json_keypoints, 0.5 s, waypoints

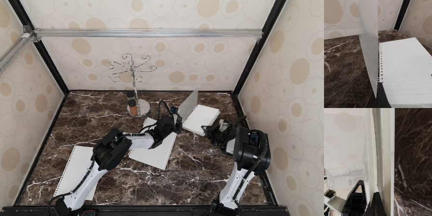R 426 -307 52, 75 56 -35, -26 -24 -94, 1. L 476 -179 63, 73 -62 -29, -60 -78 16, 2. Camera -124 -57 886, 64 -2 -77, -1 -100 1
{"right": {"points": [336.0, -374.8, 94.2, 428.2, -304.5, 61.7, 422.8, -309.6, 42.0]}, "left": {"points": [388.4, -104.7, 97.4, 469.5, -187.5, 64.4, 482.5, -170.4, 60.9]}}

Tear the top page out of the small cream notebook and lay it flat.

{"right": {"points": [333.2, -374.7, 88.9, 424.6, -304.8, 53.2, 418.5, -309.2, 34.6]}, "left": {"points": [386.6, -106.6, 97.5, 468.6, -188.4, 64.3, 480.5, -172.7, 61.0]}}
